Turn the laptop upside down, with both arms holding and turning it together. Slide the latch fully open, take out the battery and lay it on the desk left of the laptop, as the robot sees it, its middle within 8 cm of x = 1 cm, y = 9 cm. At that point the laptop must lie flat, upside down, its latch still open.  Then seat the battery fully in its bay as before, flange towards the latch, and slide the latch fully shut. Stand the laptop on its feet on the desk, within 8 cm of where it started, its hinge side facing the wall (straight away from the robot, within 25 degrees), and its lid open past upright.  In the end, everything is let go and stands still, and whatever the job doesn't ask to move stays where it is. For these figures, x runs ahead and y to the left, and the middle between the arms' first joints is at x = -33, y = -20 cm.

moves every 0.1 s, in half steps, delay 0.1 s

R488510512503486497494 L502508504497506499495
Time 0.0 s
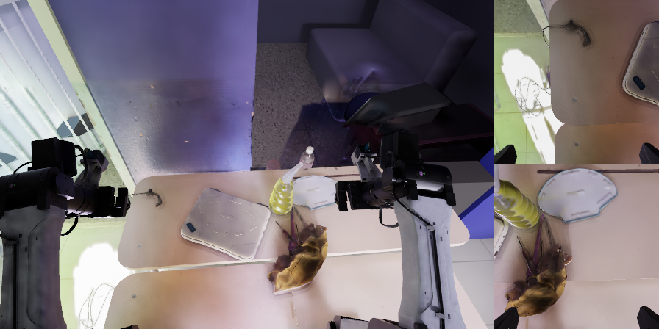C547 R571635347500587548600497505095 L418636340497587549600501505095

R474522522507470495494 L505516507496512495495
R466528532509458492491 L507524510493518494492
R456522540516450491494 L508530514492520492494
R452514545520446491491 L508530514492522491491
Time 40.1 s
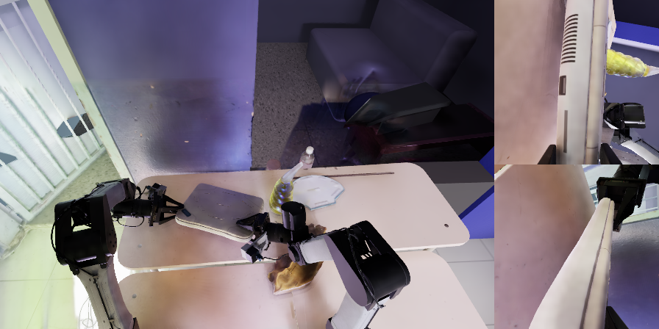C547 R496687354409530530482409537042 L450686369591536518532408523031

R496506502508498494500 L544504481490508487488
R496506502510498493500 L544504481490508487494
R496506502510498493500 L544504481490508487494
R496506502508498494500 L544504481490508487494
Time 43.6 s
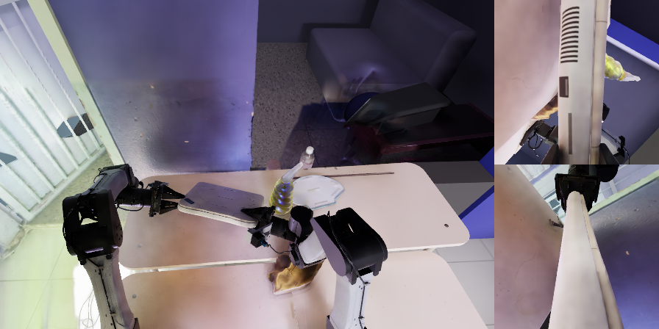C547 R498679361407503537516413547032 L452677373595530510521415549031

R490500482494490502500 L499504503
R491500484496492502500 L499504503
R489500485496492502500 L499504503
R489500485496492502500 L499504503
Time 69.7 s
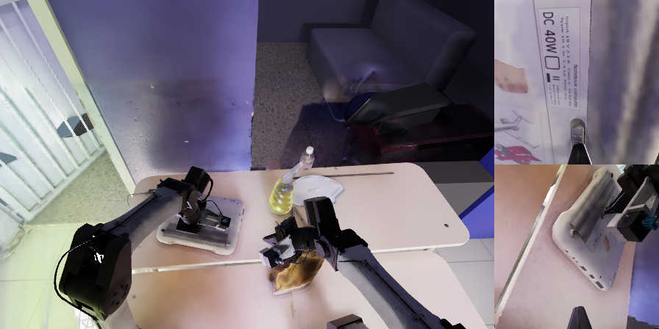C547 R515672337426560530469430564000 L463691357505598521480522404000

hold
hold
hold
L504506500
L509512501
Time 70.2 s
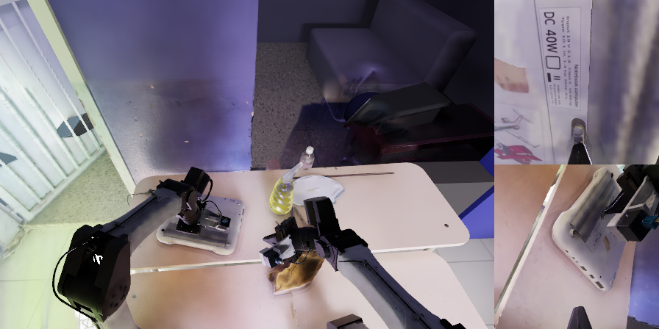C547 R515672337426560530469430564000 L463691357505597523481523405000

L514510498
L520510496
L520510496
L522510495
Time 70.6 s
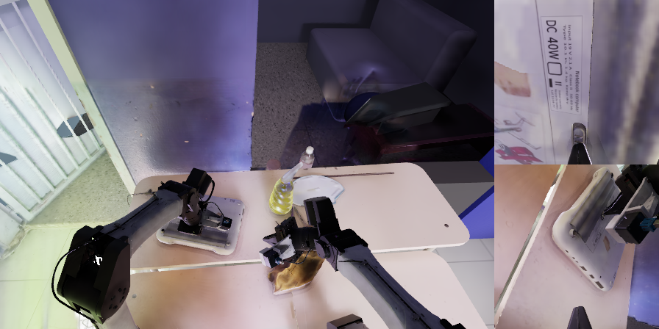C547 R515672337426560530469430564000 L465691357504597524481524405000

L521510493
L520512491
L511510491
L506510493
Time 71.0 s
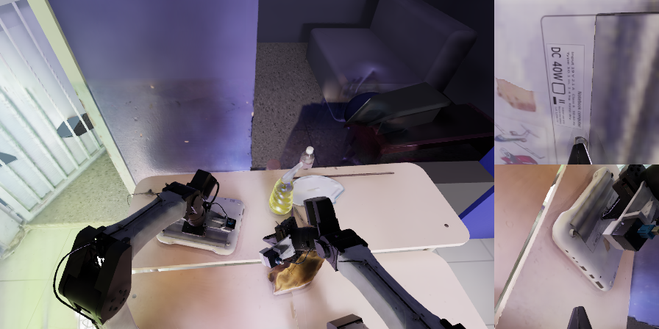C547 R515672337426560530469430564000 L468691357505597525481526405000

L501510493
L501510493
L501510493
L501510493
L501510493
L501510493
L502510495
L502510495
L502510495
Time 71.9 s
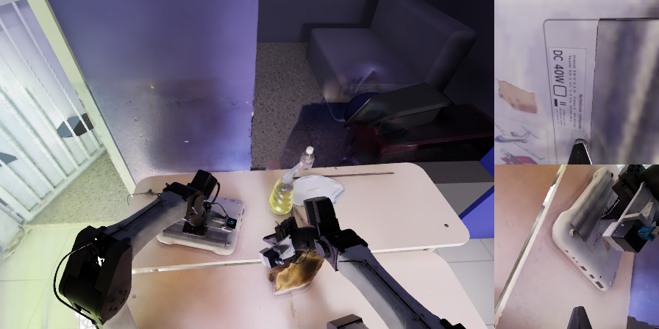C547 R515672337426560530469430564000 L468691357505597525482526405000

L502510495
L502510495
L500488496
L498466494
L492462486487500501515
L488462481479500502515
L483474475476500504526
L480486469474502505516
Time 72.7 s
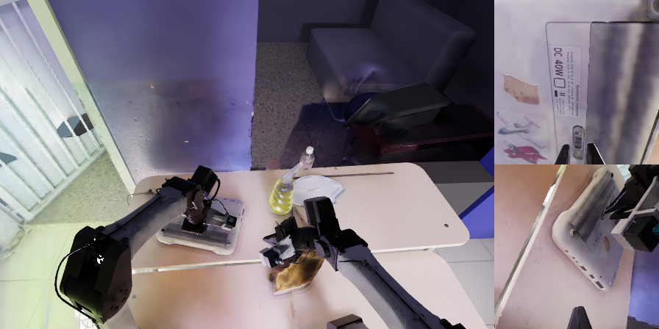C547 R515672337426560530469430564000 L468687355504598519481520404022

L475490467476502504509
L481488480484500503500
L485484485486502502516
L486484487486502502516
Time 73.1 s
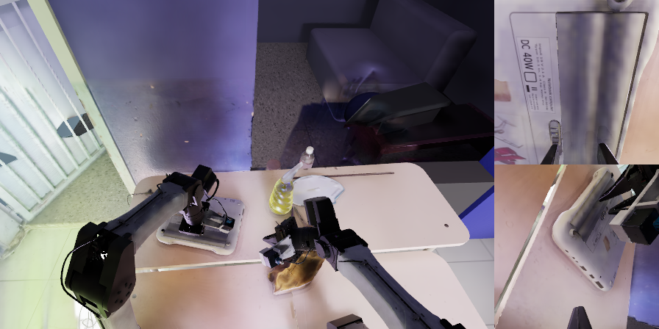C547 R515672337426560530469430564000 L466688351502600509481509402038

L485484485485502500508
L482486484483502501500
L486486487487502501500
L488486492491504499500
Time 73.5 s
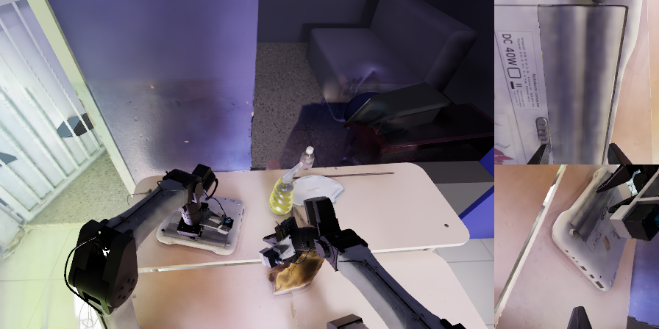C547 R515672337426560530469430564000 L464687349501600502482502402046

L491486495
L493486499
L494486501
L494486502
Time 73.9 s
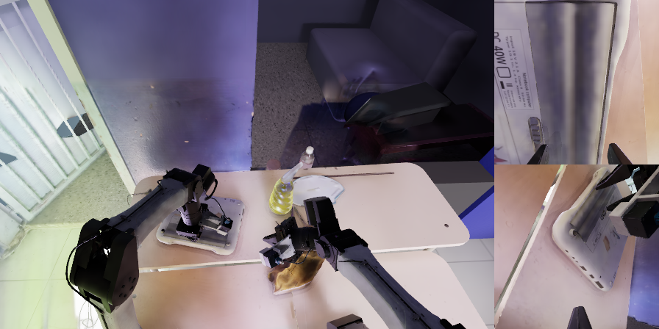C547 R515672337426560530469430564000 L464687348501600500481500402046

L494488502
L496492500
L499498498
hold
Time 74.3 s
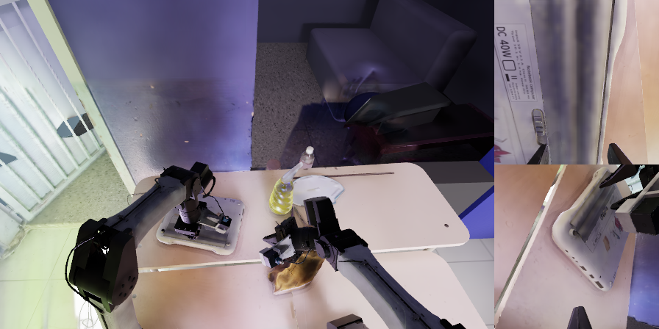C547 R515672337426560530469430564000 L463686348501600500480500402046

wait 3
L500510500
L498520501
L498526501
L497526499
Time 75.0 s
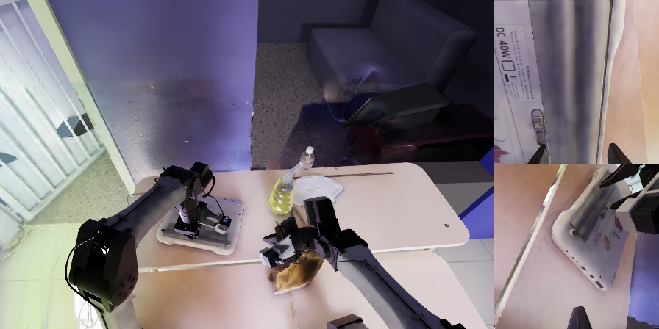C547 R515672337426560530469430564000 L463686348501600500480500402046

L497526499
L497528499
L495530498
L495532498
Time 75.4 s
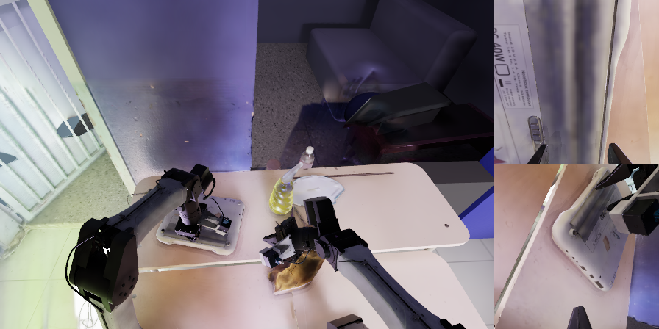C547 R515672337426560530469430564000 L463689348501600500480500402046

L496528500
L498522501
L497516499
L497514499
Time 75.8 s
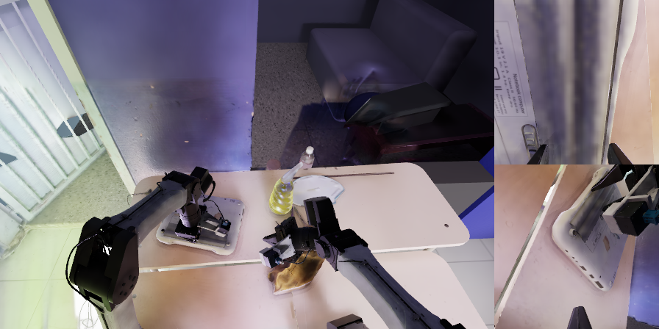C547 R515672337426560530469430564000 L463691348502600500480500402046

L497514497
L496514495
L497510497
L499506498
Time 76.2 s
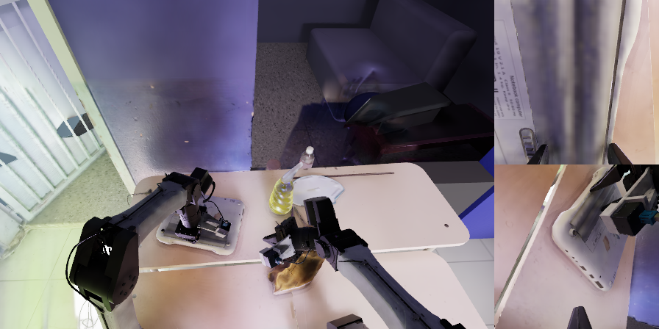C547 R515672337426560530469430564000 L463691348502600500480500402046

L499506498
L499506498
L499506498
L499506498
L499506498
L499506498
L499506498
L498506496
L498506496
L498506496498500501495
L498506496498500501495
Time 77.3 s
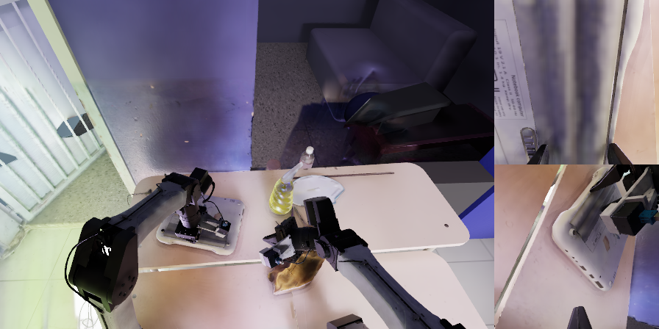C547 R515672337426560530469430564000 L463692348502600501480501402043

L498506496499500503492
L498506496499500503492
L498506496498500501492
L499506498499500503492
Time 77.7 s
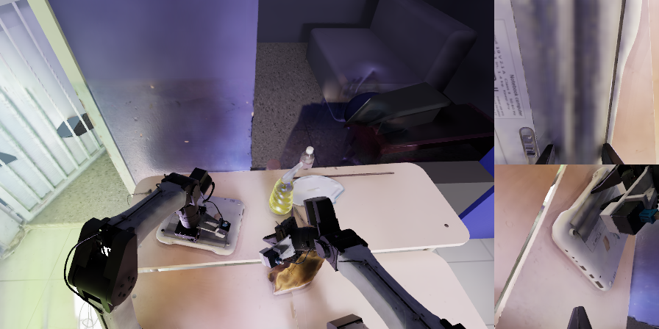C547 R515672337426560530469430564000 L463691348502600501480501402037

L499506498499500503495
L500506500499500503495
L499506498499500503506
L499506498
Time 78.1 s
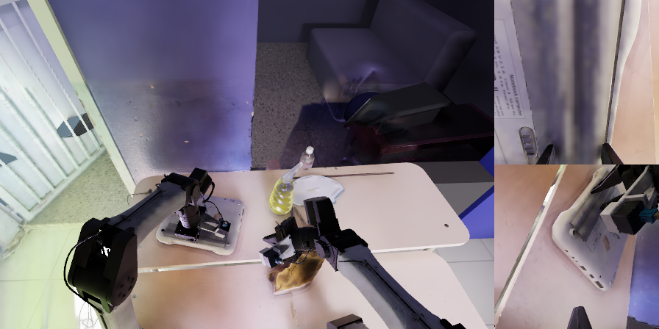C547 R515672337426560530469430564000 L463691348502600501480501402036

L499506498
L500506500
L500506500
L499506498
L500506500
L500506500
L500506500
L500506500
L500506500
L500506500
L500506500
L500494500
L500482500
L501470502
L501458502
L502438504
L500418504
L501424506
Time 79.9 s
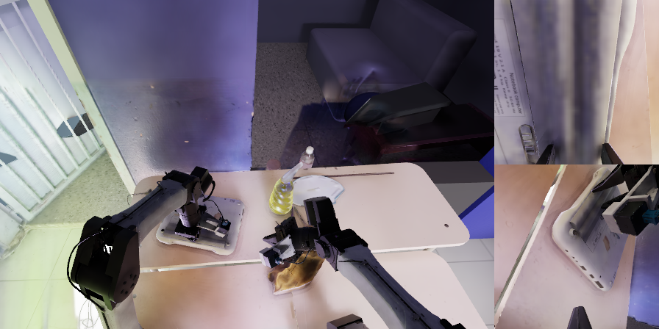C547 R515672337426560530469430564000 L463689348501600498480498402036

L502442504
L500460500
L500466500
L499466503
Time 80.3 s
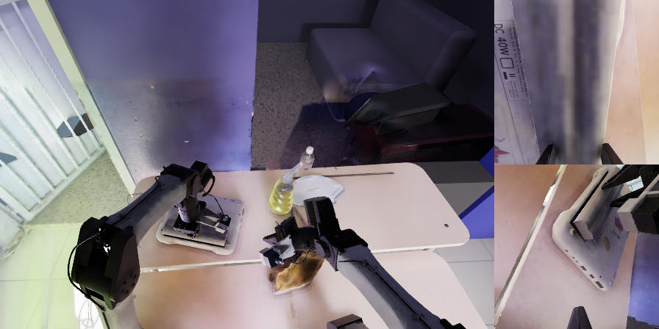C547 R515672337426560530469430564000 L463686348501600498480498402036

L500466504
L500468504506500499500
L500476504
L500482500
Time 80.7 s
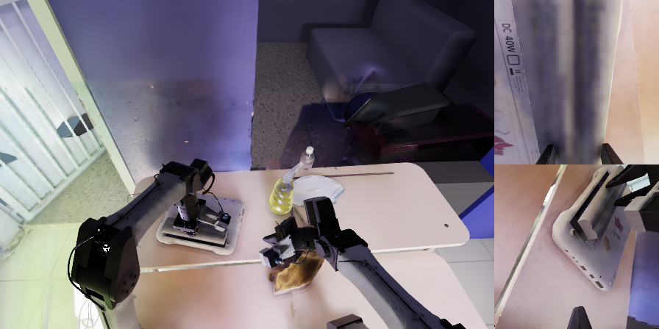C547 R515672337426560530469430564000 L463683349501600498480498402036

L500486500
L500488500
L503490501
L503492503
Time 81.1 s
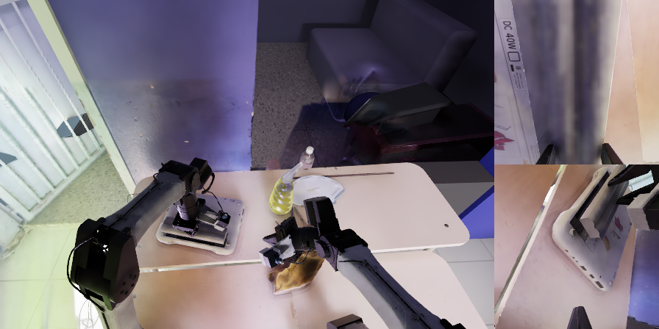C547 R515672337426560530469430564000 L463682348500600499480499402036

L503498503
L501502502
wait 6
L486502502500484500500
L470504502500468500500
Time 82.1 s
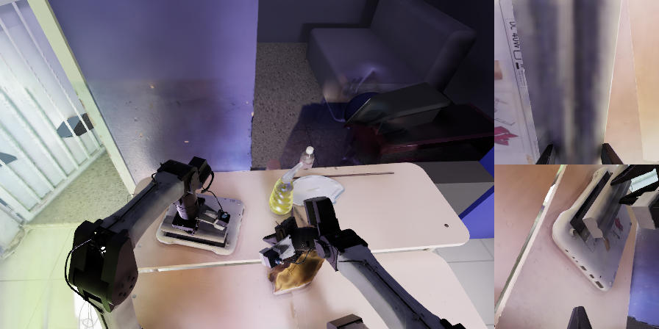C547 R515672337426560530469430564000 L463681349501600500481500402036

L458504503500454500500
L448504500498446501500
L448504500498442501500
L450506500498442501500
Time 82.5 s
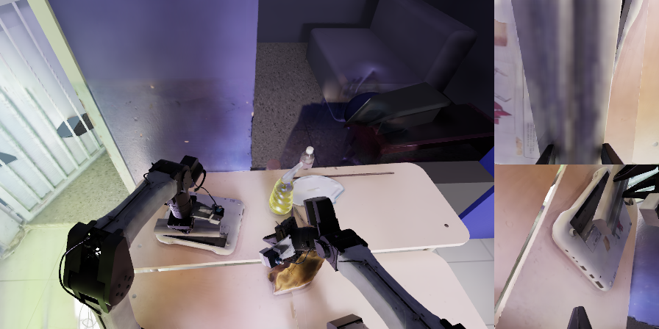C547 R515672337426560530469430564000 L456681350501600501503501400036

L449506498498442501500
L449506498498442501500
L450506500500442500500
L450506500500442500500
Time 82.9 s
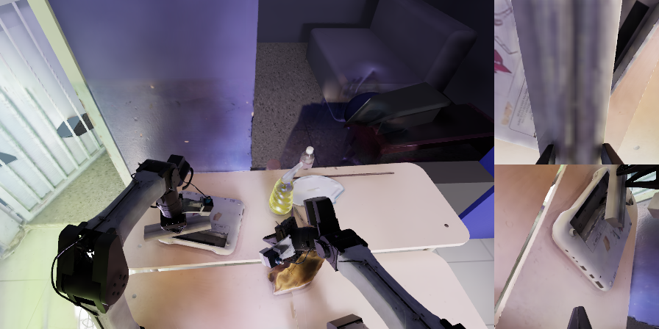C547 R515672337426560530469430564000 L449681350500600501530501405036

L450506500500442500500
L450506500498442501500
L452506499498442501500
L452506499497442499500
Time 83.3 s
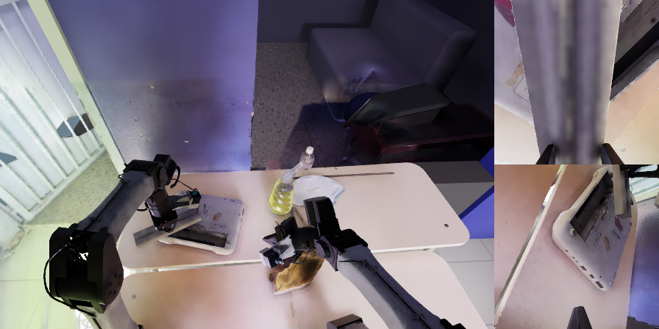C547 R515672337426560530469430564000 L441681351500600501555501417036

L451506497497440499500
L451508497497440499500
L453508496497442499500
L454508498497442499500
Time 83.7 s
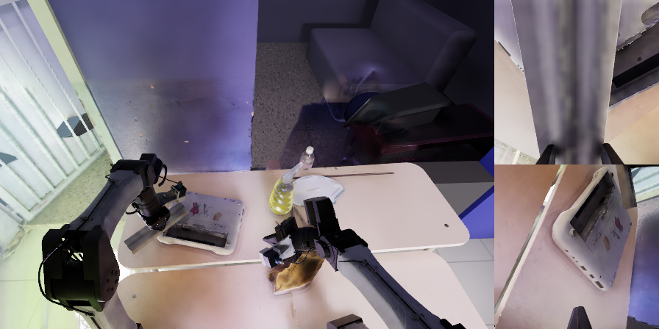C547 R515672337426560530469430564000 L433681352500600501576501435036

L454508498497442499500
L452508499497442499500
L452510501497442499500
L453510503497442499500
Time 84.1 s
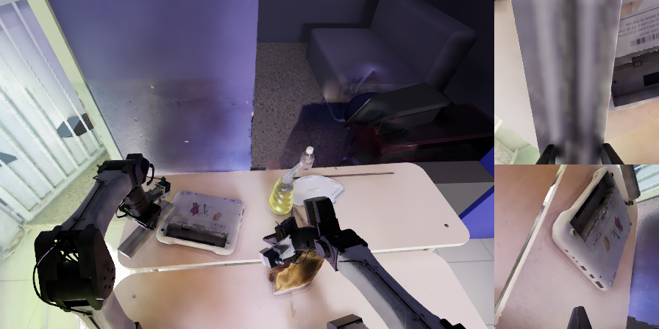C547 R515672337426560530469430564000 L425681351499600501592501462036

L456512504497442499500
L457514505497442499500
L466534508497456499500
L476550510497470499500
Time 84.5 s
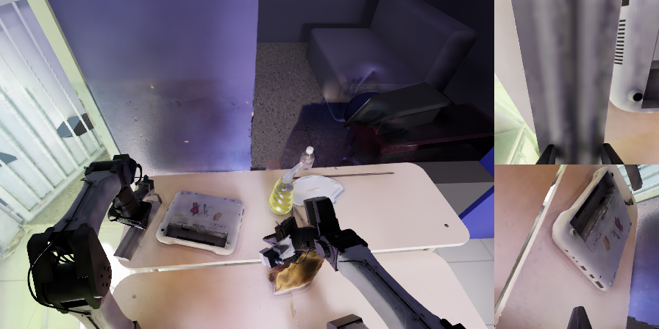C547 R515672337426560530469430564000 L420681351499600502599501483036

L487552510497482499500
L493560503495488498500
L494558502495492498500
L494556502496494500500
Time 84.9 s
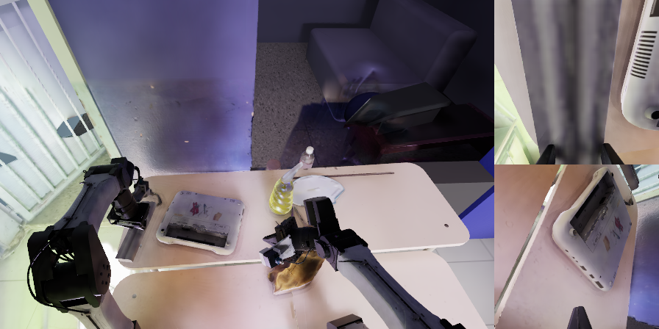C547 R515672337426560530469430564000 L419687352499600503599502489036

L494554502496494500500
L494550501495496498500
L494542501495496498500
L494540501495496498500
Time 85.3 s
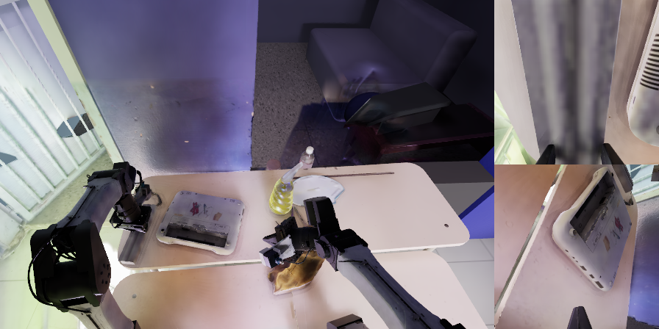C547 R515672337426560530469430564000 L419690352499600503599502490036

L495542498495496498500
L495544498493496499500
L496542495493496499500
L495536498493496499500
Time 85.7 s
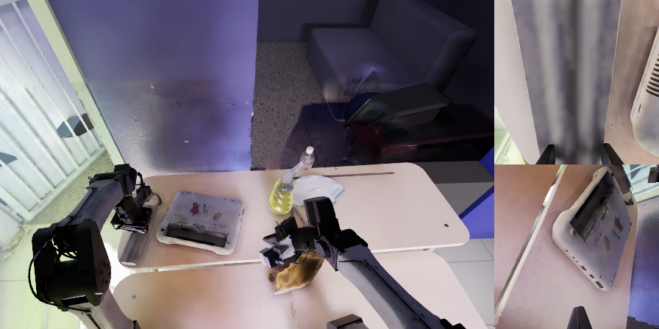C547 R515672337426560530469430564000 L419692352498600503599502490036

L496530495493496499500
L496528495493496499500
L496528495493496499500
L495528493493496499500
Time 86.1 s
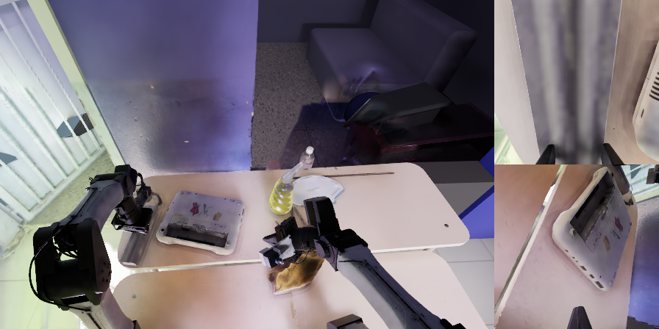C547 R515672337426560530469430564000 L418694353499600503599502490036

L495524493493496499500
L498514494
L499504498
L499504498
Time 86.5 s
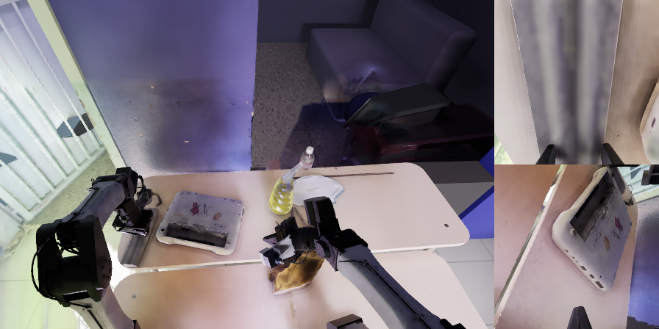C547 R515672337426560530469430564000 L418696352499600501600501491036

L499504498
L499504498
L499504498
L499504498
L499504498
L499504498
L499504498
L499504498
L499504498
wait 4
L499504498497500499519
L499502498500500500519
L499502498500502500512
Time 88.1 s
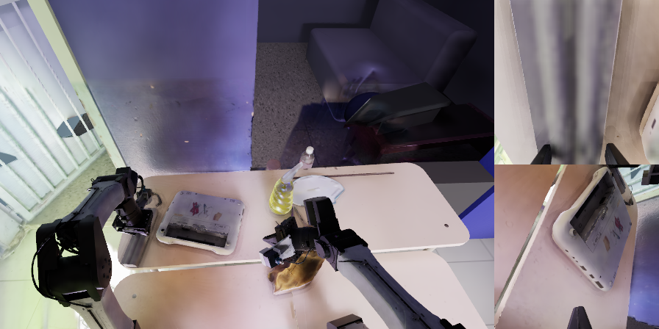C547 R515672337426560530469430564000 L418696352500600501600500493054

hold
L503502497500506500500
L503502497498506501500
L503486497
L503472497
